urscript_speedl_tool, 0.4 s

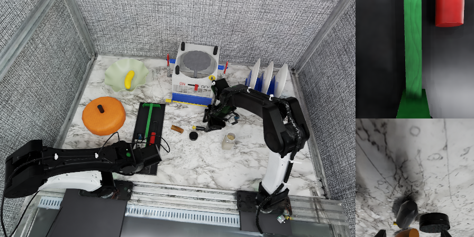R 140 824 459, -40 91 -6, 10 -2 -99, 48. L -142 838 283, 2 95 31, 100 1 -8, 20. Camera 871, 1 86 51, 100 -1 0

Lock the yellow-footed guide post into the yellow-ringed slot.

speedl(in_tool([-0.001, 0.000, 0.036, 0.01, 0.00, 0.00]), a=5) # right
rq_move(125) # right
speedl(in_tool([0.000, 0.000, 0.000, 0.00, 0.00, 0.00]), a=5) # left
rq_move(255) # left
